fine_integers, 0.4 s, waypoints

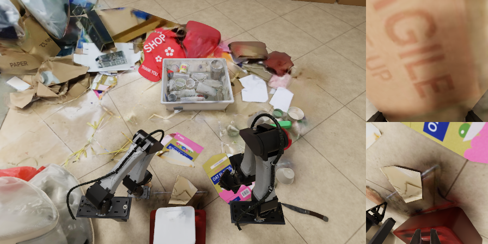R 144 -197 188, 5 41 -91, -61 -71 -35, 11. L 116 229 14, 1 0 -100, -1 -100 0, 77. Camera -140 -12 1217, 53 1 -85, 3 -100 0
14446,-19691,18831,-25717,8954,1176,1089,11616,22943,1433,31409,-153,100,7688

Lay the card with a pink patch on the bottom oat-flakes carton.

14444,-19677,18838,-25704,8942,1165,1085,14893,19652,6133,31494,-166,38,6724
